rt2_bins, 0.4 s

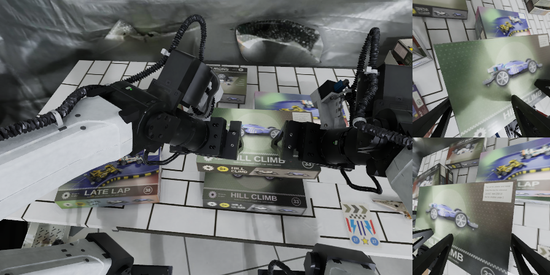R 226 -157 155, 56 32 -77, 8 -94 -34, 94. L 237 0 150, 42 -46 -78, -34 -88 34, 94. Camera -90 7 558, 64 3 -77, 4 -100 -1

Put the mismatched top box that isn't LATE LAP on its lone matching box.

0 117 126 113 127 129 127 0 118 125 114 127 128 128 0
